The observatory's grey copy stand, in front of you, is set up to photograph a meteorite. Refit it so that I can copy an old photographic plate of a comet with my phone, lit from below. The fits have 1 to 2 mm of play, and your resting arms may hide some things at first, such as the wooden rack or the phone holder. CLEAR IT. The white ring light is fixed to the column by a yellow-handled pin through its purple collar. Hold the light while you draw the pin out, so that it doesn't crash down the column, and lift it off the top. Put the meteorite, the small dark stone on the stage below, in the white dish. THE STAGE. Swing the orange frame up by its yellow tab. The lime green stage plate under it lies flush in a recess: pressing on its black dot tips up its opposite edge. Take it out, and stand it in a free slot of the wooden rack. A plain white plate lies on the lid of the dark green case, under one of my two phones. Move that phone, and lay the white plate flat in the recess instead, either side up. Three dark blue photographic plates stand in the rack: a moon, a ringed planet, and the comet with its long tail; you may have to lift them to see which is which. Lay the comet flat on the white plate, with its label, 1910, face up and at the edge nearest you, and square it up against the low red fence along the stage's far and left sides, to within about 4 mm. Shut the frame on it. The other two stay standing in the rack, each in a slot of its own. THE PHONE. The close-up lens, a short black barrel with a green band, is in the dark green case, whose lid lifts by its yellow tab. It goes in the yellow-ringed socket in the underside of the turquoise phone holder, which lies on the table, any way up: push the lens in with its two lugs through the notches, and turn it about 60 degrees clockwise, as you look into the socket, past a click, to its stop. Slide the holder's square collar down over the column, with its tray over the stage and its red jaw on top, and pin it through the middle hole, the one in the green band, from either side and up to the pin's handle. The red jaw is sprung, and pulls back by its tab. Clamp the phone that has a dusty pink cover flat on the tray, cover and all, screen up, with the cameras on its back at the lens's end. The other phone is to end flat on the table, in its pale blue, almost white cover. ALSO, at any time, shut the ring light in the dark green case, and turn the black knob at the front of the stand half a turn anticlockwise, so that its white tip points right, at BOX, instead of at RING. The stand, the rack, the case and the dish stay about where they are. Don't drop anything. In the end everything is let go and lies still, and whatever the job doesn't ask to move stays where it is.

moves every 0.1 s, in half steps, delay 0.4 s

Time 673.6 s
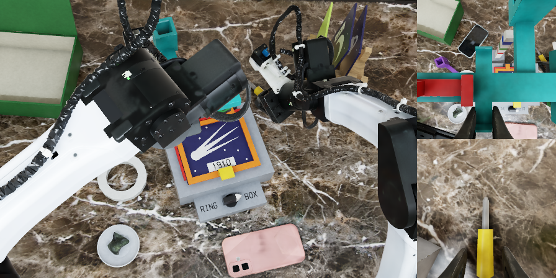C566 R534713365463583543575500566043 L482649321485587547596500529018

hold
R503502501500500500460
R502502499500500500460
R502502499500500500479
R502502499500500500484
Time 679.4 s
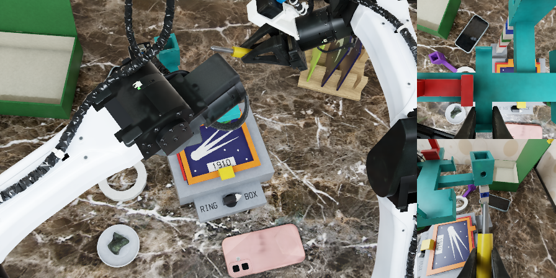C566 R516660357413549494492500600017 L482657320486589543596502529018

L500488500
L500488500
L499490498
L499490498
L499490498
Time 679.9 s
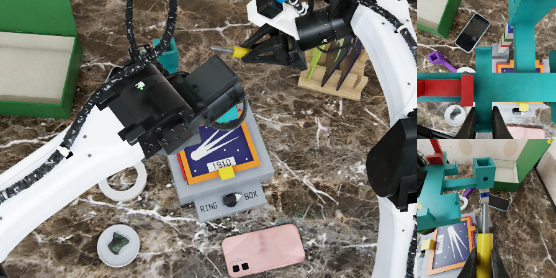C566 R516660357413549494492500600017 L482659321485589543596502529018

L499494498
hold
hold
hold
hold
L501506502
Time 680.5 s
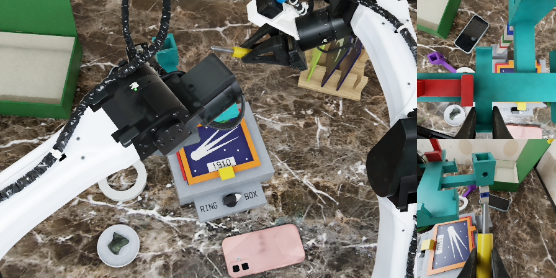C566 R516660357413549494492500600017 L482658321486589544596500529018

L501508502
L503514501
L500516500
L501516502
L503514501
L503512501
L500512500
L500514500
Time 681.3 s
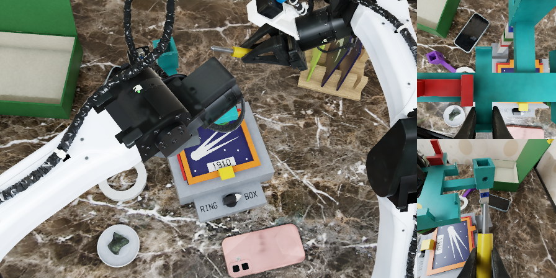C566 R516660357413549494492500600017 L482660321486589543596501529018

L502514499
L502514499
L501514497
L501514497
L501512497
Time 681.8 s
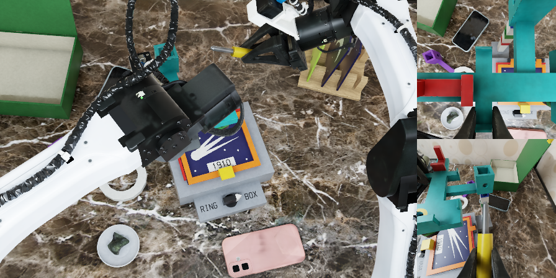C566 R516660357413549494492500600017 L482664321486589543596501529018

L501512497
L501514497
L501512497
L501514497
L501514497
